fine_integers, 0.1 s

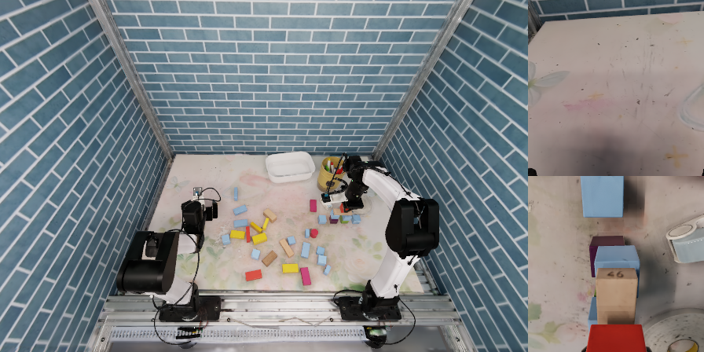R 351 -283 107, 2 0 -100, 100 0 2, 28. L 381 320 97, 91 13 -40, 9 -99 -11, 94. Camera -122 62 884, 64 -1 -77, 0 -100 1
35130,-28316,10716,22064,22173,127,2824,38097,32034,9712,-25160,-277,-16310,9420

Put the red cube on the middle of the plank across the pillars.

35058,-28305,9522,22300,22206,-237,1801,38099,32056,9722,-25150,-286,-16309,9420
